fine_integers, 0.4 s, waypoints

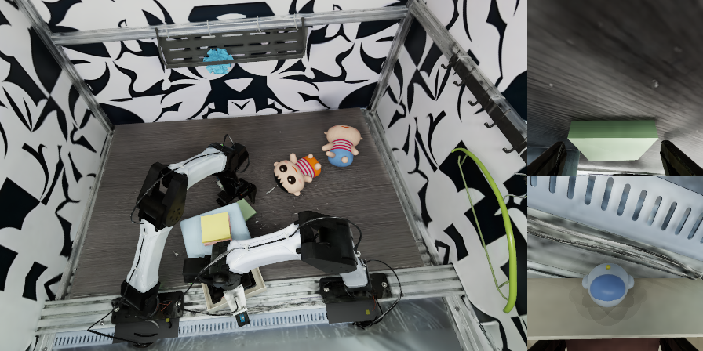R 23 54 34, -4 1 -100, -29 96 2, 73. L 293 16 17, -33 -25 -91, 59 -81 1, 78. Camera -170 -38 909, 55 -3 -83, -8 -100 -2
2269,5444,3356,4642,-30738,-283,7345,29319,1559,1692,27988,9088,-6051,7799

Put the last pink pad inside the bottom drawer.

2771,5250,2319,4550,-31029,-177,8748,29323,1556,1709,27985,9086,-6047,7716
